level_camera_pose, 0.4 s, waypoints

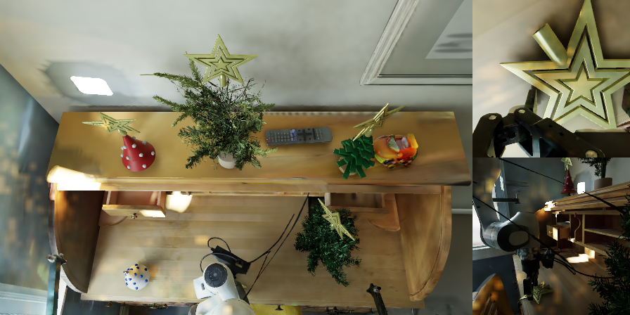R -104 1412 122, 0 100 0, 88 0 -47, 83. Camera 1413, -4 91 42, 100 4 0
R474853281500600500588500453083

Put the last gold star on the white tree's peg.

R474852280500600499588499452043
